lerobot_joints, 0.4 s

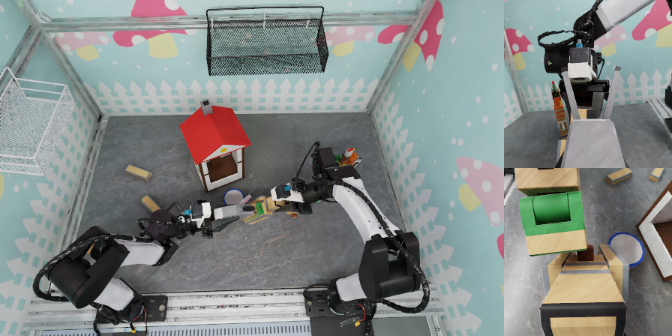R joints 9 85 63 -57 -51 -88, 255 -129 163, -2 79 -62, 98 14 15, 31. L joints -38 89 20 84 43 -1, 209 0 219, 15 -97 18, -97 -17 -15, 28. Camera -105 -27 986, 51 -3 -86, -3 -100 2
{"right_j1.pos": 9.3, "right_j2.pos": 85.0, "right_j3.pos": 62.8, "right_j4.pos": -56.9, "right_j5.pos": -51.2, "right_j6.pos": -87.6, "right_grip.pos": 33, "left_j1.pos": -37.8, "left_j2.pos": 89.1, "left_j3.pos": 20.1, "left_j4.pos": 83.6, "left_j5.pos": 43.0, "left_j6.pos": -0.9, "left_grip.pos": 30}

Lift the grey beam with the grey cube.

{"right_j1.pos": 9.5, "right_j2.pos": 85.5, "right_j3.pos": 61.7, "right_j4.pos": -57.6, "right_j5.pos": -53.8, "right_j6.pos": -87.4, "right_grip.pos": 0, "left_j1.pos": -37.8, "left_j2.pos": 89.7, "left_j3.pos": 22.6, "left_j4.pos": 85.6, "left_j5.pos": 41.2, "left_j6.pos": -0.5, "left_grip.pos": 0}
